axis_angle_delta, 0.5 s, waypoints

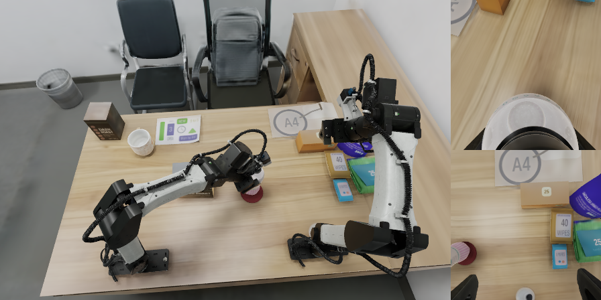R 274 -353 317, 47 1 -88, 0 -100 -2, 94. L 234 -105 151, 23 -61 -76, -95 -32 -3, 67. Camera -110 4 919, 51 -2 -86, -8 -100 -2

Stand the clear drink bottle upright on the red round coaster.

right position: 0.0 0.0 0.0
left position: -0.8 -0.3 -0.3; rotation: -0.38 0.91 0.16 1.7; gripper: 9.4
